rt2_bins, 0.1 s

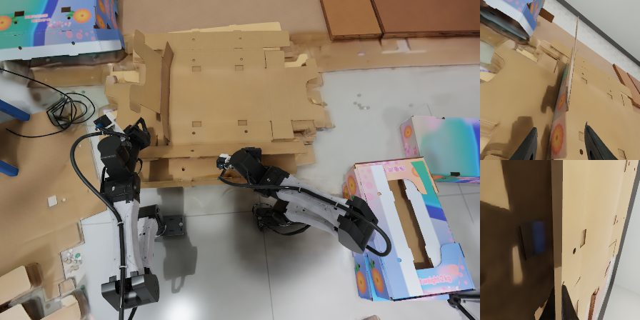R 225 -114 129, 80 5 -60, 60 -3 80, 3. L 282 239 258, 95 -4 -30, 13 -85 52, 45. Camera -151 -29 1017, 36 -6 -93, -8 -100 3

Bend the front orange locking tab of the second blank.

0 128 128 128 128 128 128 255 133 129 130 128 128 128 141
